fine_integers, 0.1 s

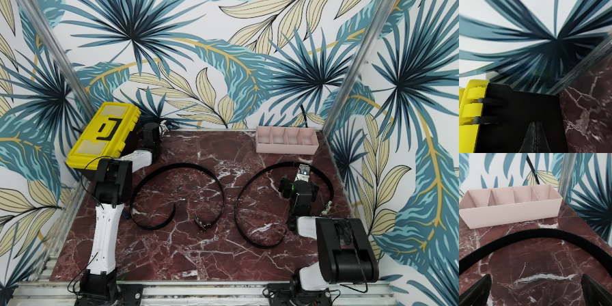R 381 -351 101, 89 -27 -37, -28 -96 3, 93. L 671 314 79, 85 45 -29, -13 -37 -92, 0. Camera -106 -59 894, 62 -2 -79, -1 -100 2
38121,-35079,10143,24334,-3215,16439,9280,67092,31422,7855,-18139,7833,-9148,0

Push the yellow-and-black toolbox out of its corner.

38123,-35079,10146,24333,-3216,16440,9280,69081,32681,7550,-17894,7900,-8957,0
